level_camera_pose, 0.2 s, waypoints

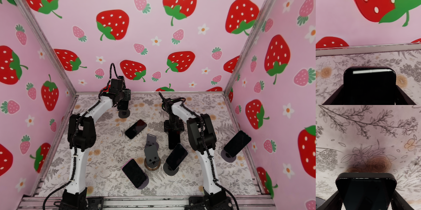R 93 883 505, 6 99 -10, 100 -6 1, 72. L -231 782 744, 5 65 76, 100 1 -8, 71. Camera 917, -1 77 64, 100 1 0
R523721376506599490600494501072 L442696436505565576600501492071

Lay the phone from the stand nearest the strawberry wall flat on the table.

R522726376502599486600498501030 L443691437506561579600500492029
